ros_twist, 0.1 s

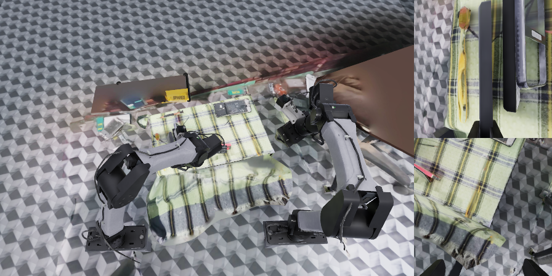R 305 -285 192, 33 26 -91, 57 -82 -3, 75. L 280 105 61, 38 45 -81, 25 -89 -38, 10. Camera -103 -17 950, 46 0 -89, -3 -100 -2

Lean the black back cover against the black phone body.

right_twist: {linear: {x: 0.000, y: 0.000, z: 0.000}, angular: {x: 0.00, y: 0.00, z: 0.00}}
right_gripper: {position: 0.076}
left_twist: {linear: {x: -0.001, y: -0.012, z: -0.022}, angular: {x: 0.00, y: 0.00, z: 0.00}}
left_gripper: {position: 0.000}
